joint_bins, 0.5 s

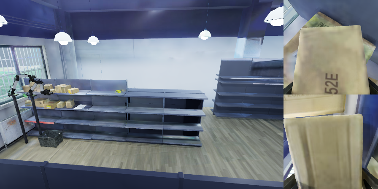R joints -76 132 40 64 -81 65, 243 -516 38, 99 10 -7, -7 4 -100, 93. L joints -32 118 115 -70 -37 -61, 436 74 215, 52 39 -76, 57 -82 -3, 93. Camera -2938 -3084 1066, 95 10 -30, 10 -99 0

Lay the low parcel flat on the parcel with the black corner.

128 128 128 130 128 130 255 128 129 130 126 129 128 255
